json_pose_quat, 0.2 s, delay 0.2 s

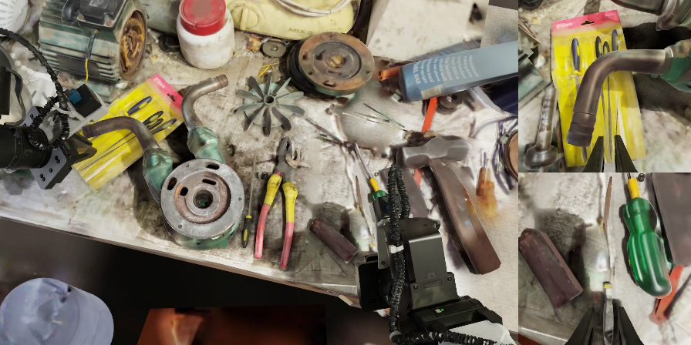R 285 -171 18, 47 20 -86, 39 -92 -1, 22. L 346 289 52, 45 -39 -80, -68 -74 -1, 10. Camera 72 -44 806, 37 9 -93, 23 -97 0
{"right": {"position": [0.285, -0.171, 0.018], "rotation": [0.056, -0.946, -0.190, -0.258], "gripper": 0.022}, "left": {"position": [0.346, 0.289, 0.052], "rotation": [0.107, 0.884, -0.347, 0.294], "gripper": 0.010}}

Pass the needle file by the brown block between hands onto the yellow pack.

{"right": {"position": [0.283, -0.173, 0.009], "rotation": [0.054, -0.949, -0.194, -0.244]}, "left": {"rotation": [0.108, 0.884, -0.346, 0.294]}}
